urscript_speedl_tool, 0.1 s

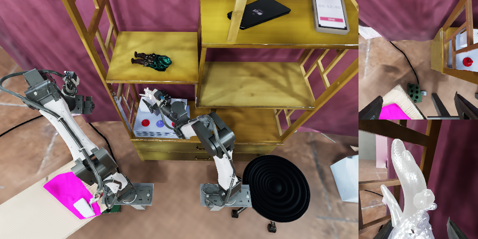R -146 795 582, -75 -11 65, 66 -16 74, 66. L -389 672 444, 1 87 49, 100 0 -3, 92. Camera 983, -1 87 49, 100 1 0

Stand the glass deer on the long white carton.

speedl(in_tool([0.003, -0.003, -0.125, 0.00, 0.00, 0.00]), a=5) # right
rq_move(69) # right
speedl(in_tool([0.000, 0.000, 0.000, 0.00, 0.00, 0.00]), a=5) # left
rq_move(0) # left
